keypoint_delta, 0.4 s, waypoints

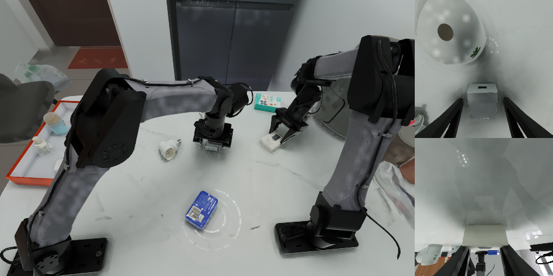R 267 539 425, -35 90 -26, 58 -1 -82, 47. L 39 544 394, 2 99 16, 98 1 -17, 71. Camera 563, 3 79 61, 100 -4 0

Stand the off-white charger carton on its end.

R500470495503500496497500504 L494480495523500496481500504
